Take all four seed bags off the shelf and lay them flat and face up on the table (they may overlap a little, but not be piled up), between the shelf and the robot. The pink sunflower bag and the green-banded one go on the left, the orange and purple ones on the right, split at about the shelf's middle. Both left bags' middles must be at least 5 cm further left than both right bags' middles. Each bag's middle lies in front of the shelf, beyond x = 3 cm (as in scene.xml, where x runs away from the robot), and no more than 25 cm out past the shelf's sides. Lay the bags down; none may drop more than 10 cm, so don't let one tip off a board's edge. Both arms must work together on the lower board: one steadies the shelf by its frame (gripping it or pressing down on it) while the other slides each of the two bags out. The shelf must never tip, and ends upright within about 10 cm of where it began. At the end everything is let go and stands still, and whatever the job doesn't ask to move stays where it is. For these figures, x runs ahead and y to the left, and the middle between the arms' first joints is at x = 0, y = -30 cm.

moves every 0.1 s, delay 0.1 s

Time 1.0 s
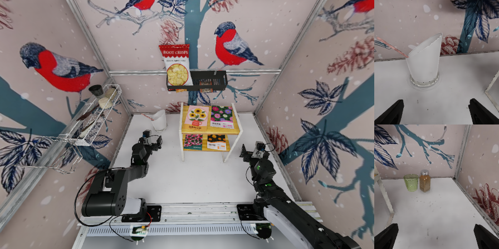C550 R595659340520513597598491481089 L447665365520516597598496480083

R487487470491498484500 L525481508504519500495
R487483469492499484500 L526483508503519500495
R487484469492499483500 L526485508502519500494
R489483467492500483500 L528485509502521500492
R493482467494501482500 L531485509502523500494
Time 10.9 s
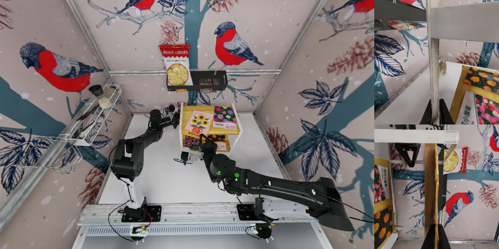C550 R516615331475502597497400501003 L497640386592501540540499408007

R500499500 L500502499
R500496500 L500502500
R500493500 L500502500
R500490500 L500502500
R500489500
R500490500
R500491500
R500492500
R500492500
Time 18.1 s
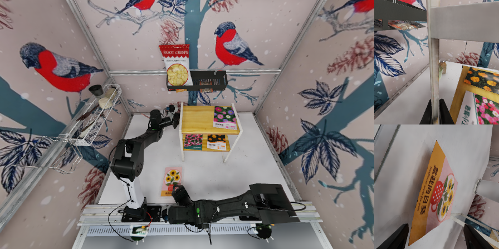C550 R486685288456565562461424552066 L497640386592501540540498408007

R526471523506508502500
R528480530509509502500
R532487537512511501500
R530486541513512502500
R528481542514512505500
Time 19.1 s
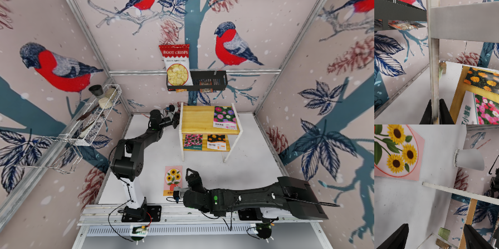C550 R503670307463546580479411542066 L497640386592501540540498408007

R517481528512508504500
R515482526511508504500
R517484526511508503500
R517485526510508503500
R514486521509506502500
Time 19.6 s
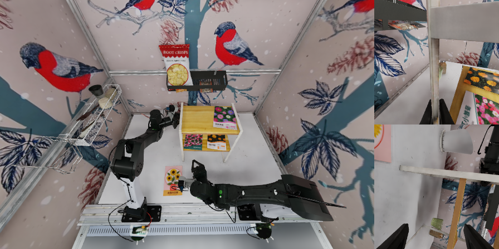C550 R510665316469534589487406532066 L497640386592501540540498408007

R510488516507505502500
R509489513506504501500
R508491512505504501500
R510493512505504500500
R510494512504504501500
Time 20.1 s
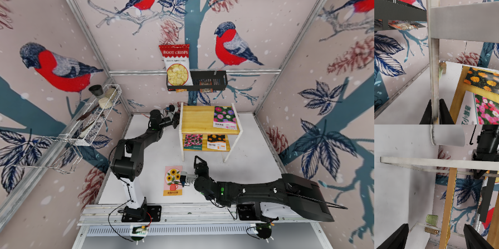C550 R512662321472528592490404526066 L497640386592501540540498408007

R510494511504504500500
R509494511504504501500
R507494508503504500500
R506496506502503500500
R505498505502503500500
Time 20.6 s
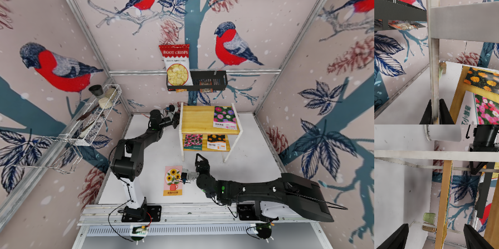C550 R514661324474524594491403522066 L497640386592501540540498408007

R505498505
R505499504
R505501504
R505501504
R505502504
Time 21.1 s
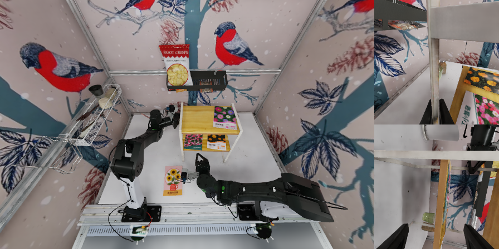C550 R514660324474523594493403521066 L497640386592501540540498408007

R505502504
R505502504
R505502504
R505502504
R505502504
R504502503
R503502502
R501501501
hold
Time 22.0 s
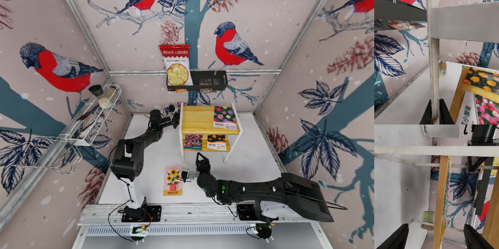C550 R515660325476522594493402521066 L497640386592501540540498408007

hold
R501502511
R501502521
R499504533
R494506538499497499500
R490506536499495499500
R486506533499494501500
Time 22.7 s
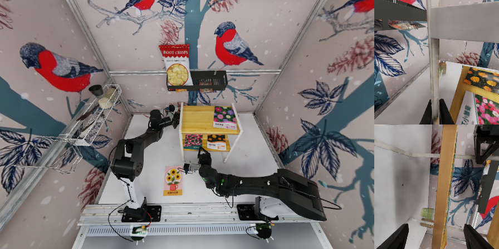C550 R519661334481522596492403521066 L497640386592501540540498408007

R483508529500493503500
R483516519500494502500
R485521511500494502500
R486518503501494503500
R490522500499495501500
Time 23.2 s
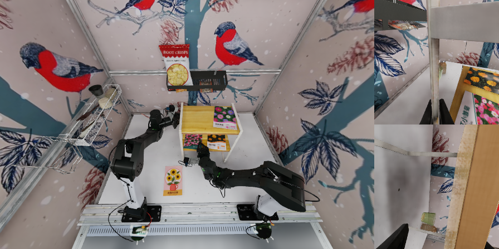C550 R518666345481521596493402521066 L497640386592501540540498408007

R496521493498495499500
R501521488497495497500
R502521479496496495500
R501521471495496494500
R499521465494496493500
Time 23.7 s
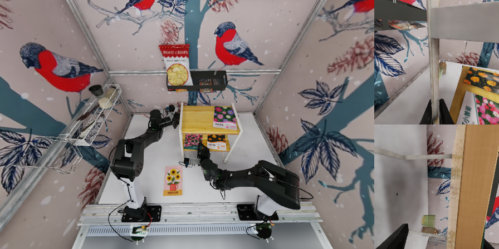C550 R518666345479517596499401517067 L497640386592501540540498408007

R499521464494497493500
R501514472498498494495
R502507480501499494495
R502495487507500496492
R501484491511500497492
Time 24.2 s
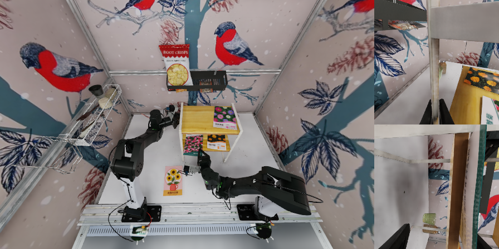C550 R518666334476515596498401515062 L497640386592501540540498408007

R499479494512499499492
R496476496512499501492
R495484497508499501492
R495492497505499500492
R495498497502498499492
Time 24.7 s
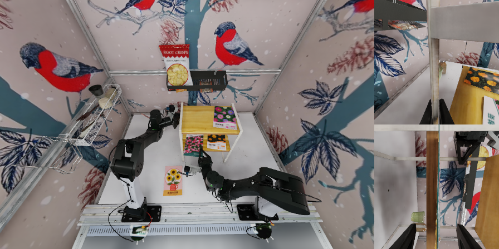C550 R519659332477503597498400503047 L497640386592501540540498408007

R495502497501498499492
R495504497500498499492
R495504496500498499492
R495505496500498499492
R495506497500498498492
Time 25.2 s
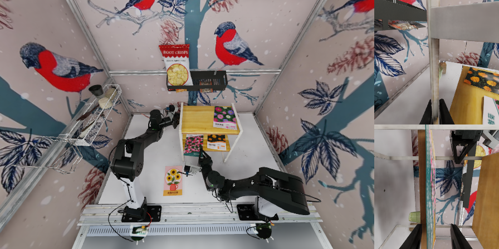C550 R519657332478501597498400501034 L497640386592501540540498408007

R494506497500498498492
R494506497499498498492
R494506497499498499492
R494505497499497499492
R494505496499497499492
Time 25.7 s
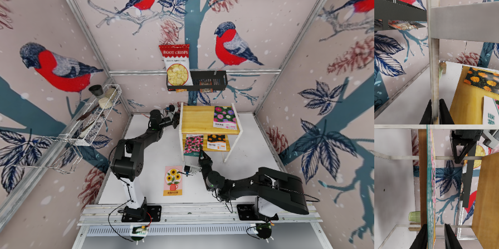C550 R519657332478501598498400500018 L497640386592501540540498408007

R494505496499497499493
R494505496499497499494
R494505497499497499495
R494505497499497499495
R495505497
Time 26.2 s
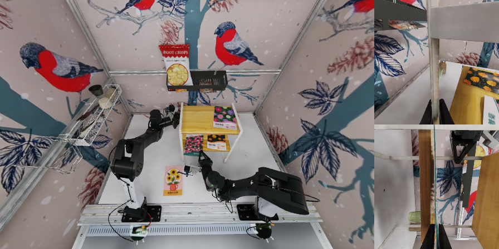C550 R519657332478501598498400500004 L497640386592501540540498408007

R495505497
R495505497
R495505497499498499506
R495499497
R496492498
R497492499
R496493499
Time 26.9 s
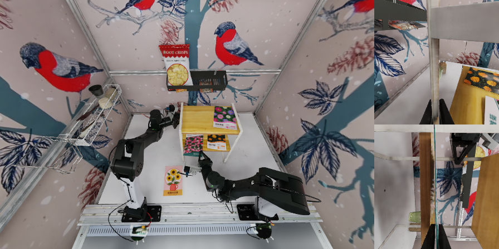C550 R519657332477501597497400501004 L497640386592501540540498408007

R495495499
R495495499
R495495499
R495495499
R495495499
R495495499
R496495500
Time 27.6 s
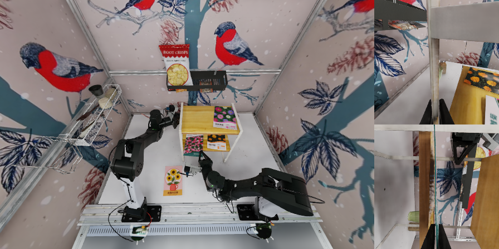C550 R519657332477502597496400501004 L497640386592501540540498408007

R497496500
R498496500
R498496500
R498496500
R498496500
R498496500
R498496500
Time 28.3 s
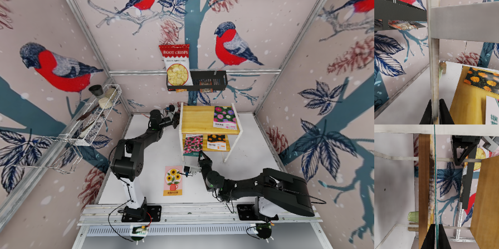C550 R518656332477503597495400502004 L497640386592501540540498408007

R498496500
R499497500
R499498500
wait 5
R501495493
R503493487
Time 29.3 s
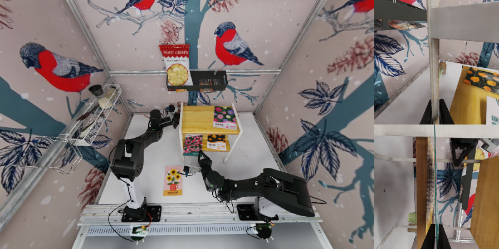C550 R518656332476503597496400502004 L497640386592501540540498408007

R506489474501499500500
R508490465500497499500
R511495463500497497500
R514500463499496495500
R516505463498496494500
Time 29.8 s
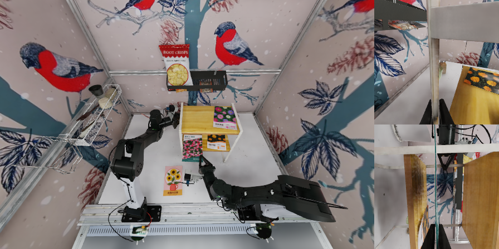C550 R517648319469499595502400500004 L497640386592501540540498408007

R518508461498495493500
R516509473498498493500
R518513474497498492500
R520516471496496491500
R521517469496495491500
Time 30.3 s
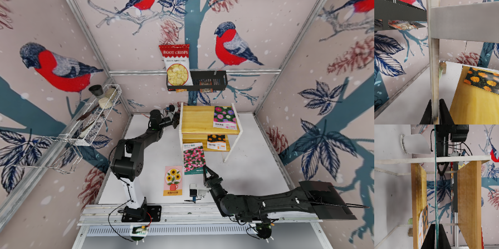C550 R520645304458501591502400503004 L497640386592501540540498408007

R518526474495498490500
R514537481494502487500
R509550490492507485500
R505551497491511487500
R503555501490513488500
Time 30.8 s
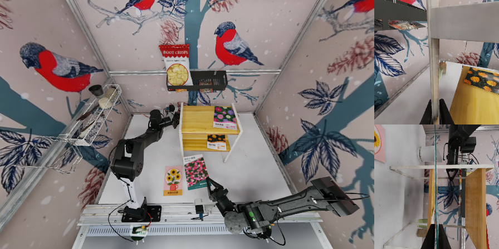C550 R523651293451511587497401511004 L497640386592501540540498408007

R505557502490513489500
R509547502492512492500
R509545502492511494500
R507546501491510494500
R505544501492509494500
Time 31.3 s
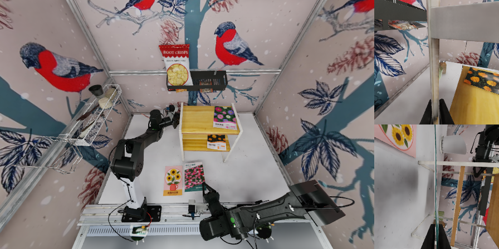C550 R520670292465529589490404527004 L497640386592501540540498408007

R507541502494507494500
R508537504497506496500
R509528504499504496514
R508521505501503496509
R509514504499502495526
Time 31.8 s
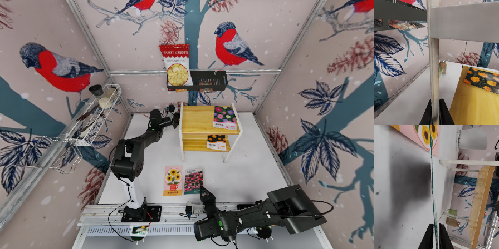C550 R519682291471538588489407536011 L497640386592501540540498408007

R510512504496502493519
R512512503489501490527
R512512502483501488517
R512508499480501488523
R511508496478500487514
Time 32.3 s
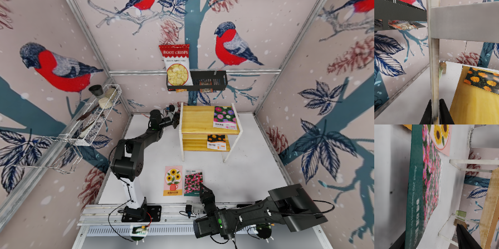C550 R519685290472550582488414549052 L497640386592501540540498408007

R516506488483499486511
R520504483488499486500
R522489484494500488500
R522475486499500490500
R525458504504502493500
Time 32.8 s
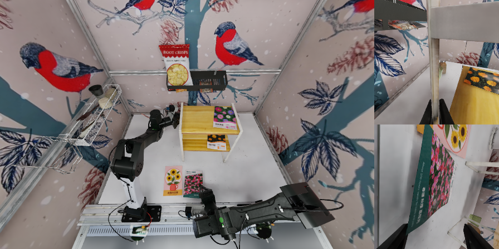C550 R520683284475567570483426565066 L497640386592501540540498408007

R530448520509503494500
R536445536514504494500
R538442547519504494500
R538441552522504493500
R535440552523503493500
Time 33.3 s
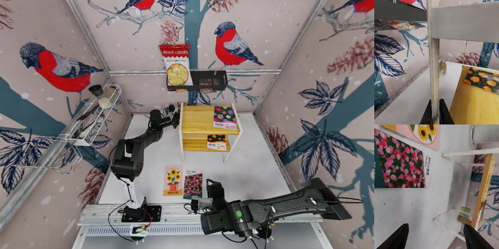C550 R526662291473562574490422561066 L497640386592501540540498408007

R533439550523503492500
R531438549523503492500
R528437548523502493500
R525437547522502494500
R523437545522502494500
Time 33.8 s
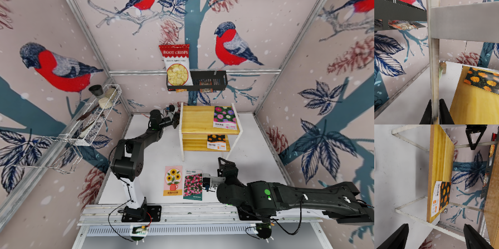C550 R538639309476543587496410544066 L497640386592501540540498408007

R520438544521502494500
R513449535517500494500
R507459527513499495500
R499475515508497495500
R496487508505498495500
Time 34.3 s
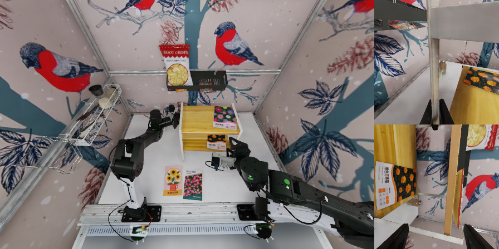C550 R547619323481525595497403525066 L497640386592501540540498408007

R497494504503499496500
R498498503502500497500
R499499503501500497500
R500500504
R500500504
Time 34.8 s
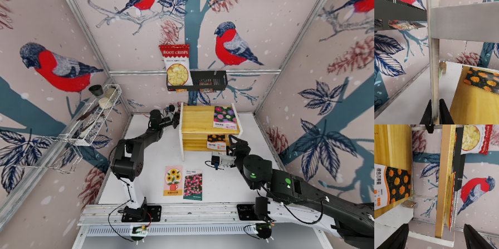C550 R546617324478523595495403522066 L497640386592501540540498408007

R500500503
R501500503
R501500504
R501500504
R501500504
R501500504
R502500514
R501501524
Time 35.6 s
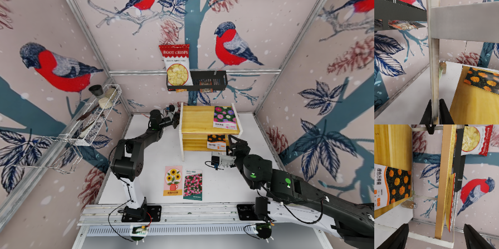C550 R546617324478523595494403522066 L497640386592501540540498408007

R499502535
R495503540
R492503539500496499500
R491505537501495500500
R490508535502495501500
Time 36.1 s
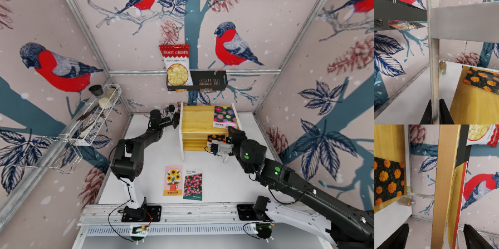C550 R549619339485524596493403524066 L497640386592501540540498408007

R490515525502495501500
R491524515501495501500
R492529505500496500500
R494527502
R496522493
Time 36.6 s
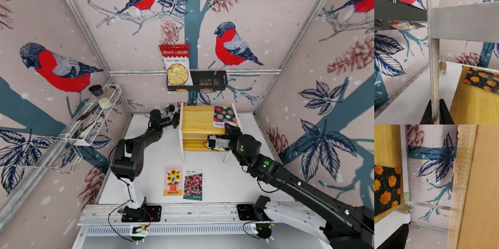C550 R547623346481521596496402521066 L497640386592501540540498408007

R496522484497499497500
R497522475496499495500
R498522469495500495500
R502522469495502495500
R504522469495503495500
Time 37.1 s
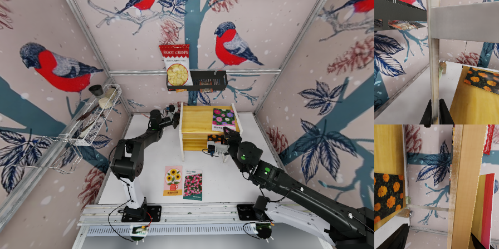C550 R544623339476518595497402517066 L497640386592501540540498408007

R506515478498504496495
R507508485501505496495
R508496494507506497492
R506485497511505498492
R505480500513504500492
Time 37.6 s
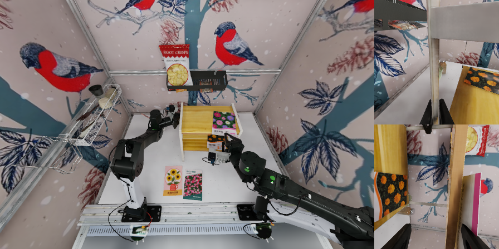C550 R544622331476516596497401515060 L497640386592501540540498408007

R504478500513503501492
R503487500509502501492
R502495499505502499492
R501501499502502499492
R501505499501502498492
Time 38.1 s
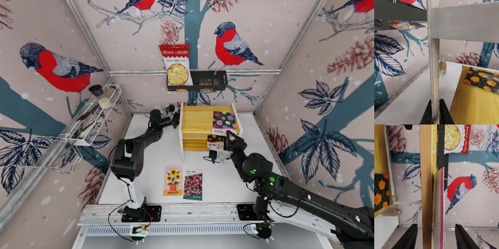C550 R545614331478502598499400502043 L497640386592501540540498408007

R501506499500501498492
R501507500500501498492
R501508500499501498492
R501508500499501498492
R501508499499501498492
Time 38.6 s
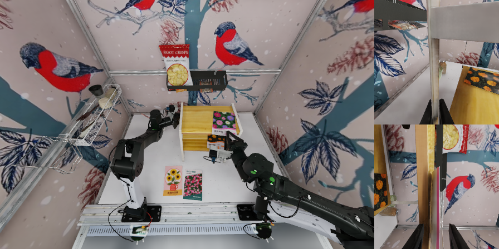C550 R545613331479501598499400501029 L497640386592501540540498408007

R500508499499501498492
R501508500499501498492
R501508500499501498492
R501508500499501498492
R501508500499501498493
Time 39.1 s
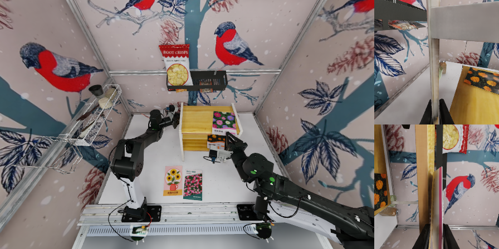C550 R545613331479501598499400501014 L497640386592501540540498408007

R501508499499501498495
R501508500499501498495
R500506499500501499495
R500504499
R500504499
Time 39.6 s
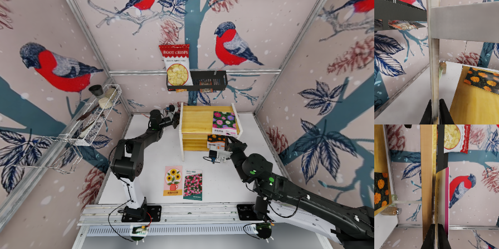C550 R545614331479501598498400501003 L497640386592501540540498408007

R500503500
R500503500
R500497500499500499506
R500490500
R500490499
R500492500
R499498500
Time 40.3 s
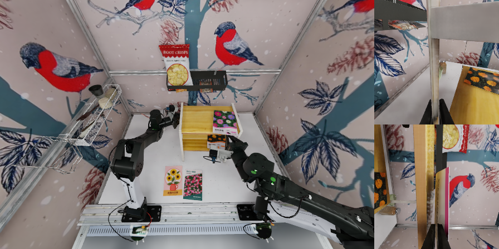C550 R545612331479501598498400501003 L497640386592501540540498408007

hold
hold
hold
hold
R499498500
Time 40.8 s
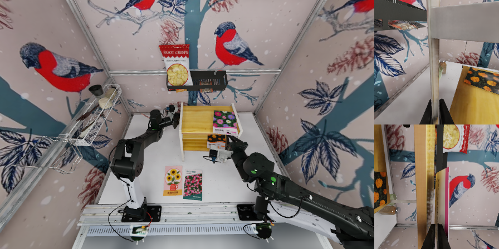C550 R545613331479502598497400501003 L497640386592501540540498408007

R499498500
hold
hold
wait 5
R497499495
R493499490
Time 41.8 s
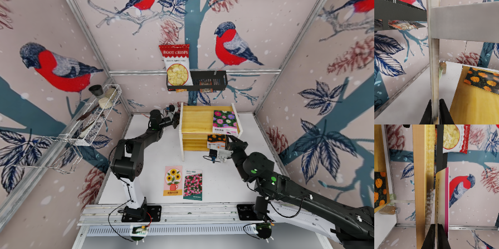C550 R545612331479502598497400502003 L497640386592501540540498408007

R487493481
R486487476500500500500
R498474481
R512464489500504500500
R532472499499509499500
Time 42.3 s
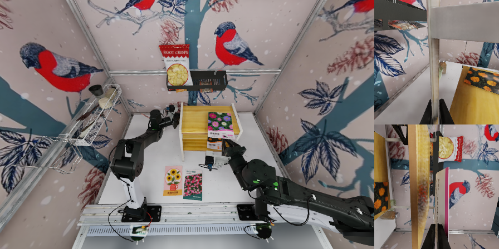C550 R539606323475501597498400501003 L497640386592501540540498408007

R543485503498512498500
R547500505497513496500
R550504507496514495500
R549504508496514496500
R550504508496514497500
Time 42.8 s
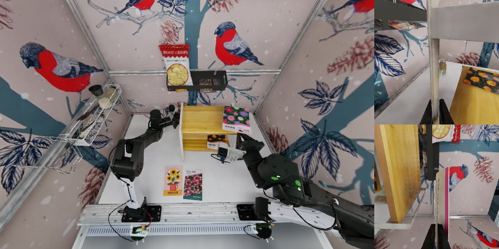C550 R554598324489502599499400502003 L497640386592501540540498408007

R538505505497510498500
R536505504497509498500
R537504505497509499500
R543503506497511499500
R533502504497508499500
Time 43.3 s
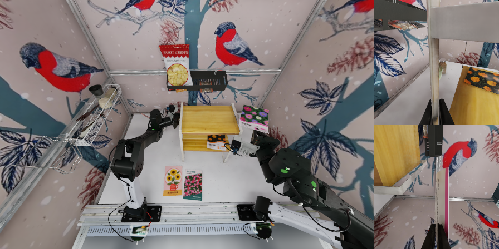C550 R572598327508505600498400505003 L497640386592501540540498408007

R530508502497507500500
R532513502496507500500
R529516503496506500500
R515529498494503500500
R499543495493499499500
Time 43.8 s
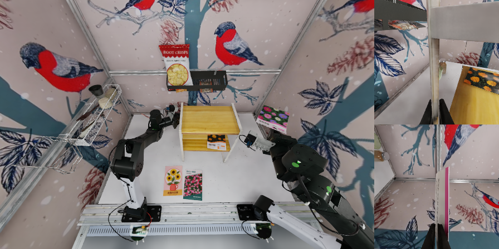C550 R588598327524507597502400506003 L497640386592501540540498408007

R493553493492499499500
R495554491493501499500
R498551489494503501500
R500550488495504501500
R502539491496505501500
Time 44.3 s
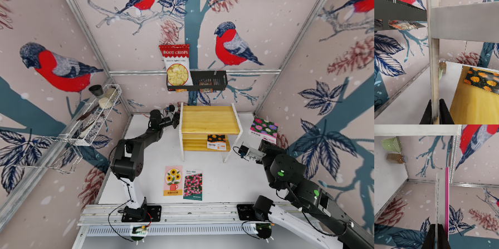C550 R584615324520515597502401515003 L497640386592501540540498408007

R503540490496506500500
R503542489496506501500
R501550488495505500500
R503553487495506500500
R504552486495506500500
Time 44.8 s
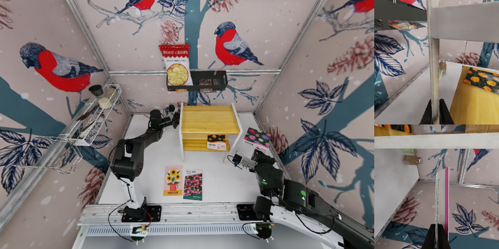C550 R581630320520521596504402520003 L497640386592501540540498408007

R504545489496506499500
R505546489496506499500
R506547488496507499500
R507538489498506499500
R508539489498506498500
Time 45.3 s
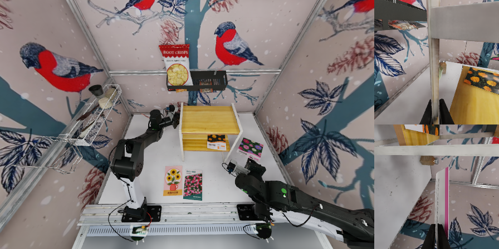C550 R578646316521528594506404527003 L497640386592501540540498408007

R510540488499506500500
R509539488499505499500
R508541488498504499500
R508542487498504500500
R508546486496504500500
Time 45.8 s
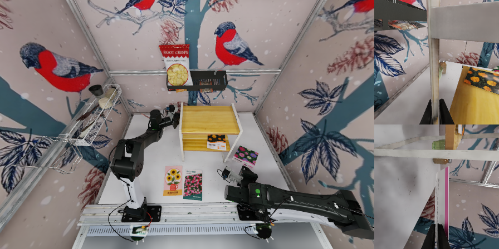C550 R576661312524532592507405531003 L497640386592501540540498408007

R510533490497504500500
R510534491497505501500
R508537491497504502500
R507538491496503499500
R509535493497503498508
